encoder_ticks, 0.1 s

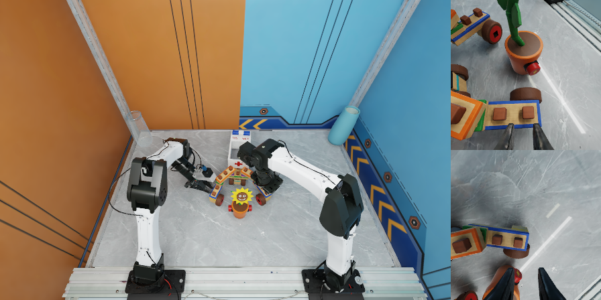R joints 41 112 102 -84 14 89, 292 -103 141, 11 -23 -97, -74 -67 8, 26. L joints -9 124 94 -82 48 118, 318 130 92, -36 -70 -62, -89 45 1, 21. Camera -135 58 871, 65 1 -76, 0 -100 -1
2516,3323,3204,1093,2205,3063,26,1945,3460,3118,1118,2597,3387,21

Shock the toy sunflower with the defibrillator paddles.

2539,3353,3209,1117,2249,3225,27,1945,3460,3118,1118,2597,3387,21
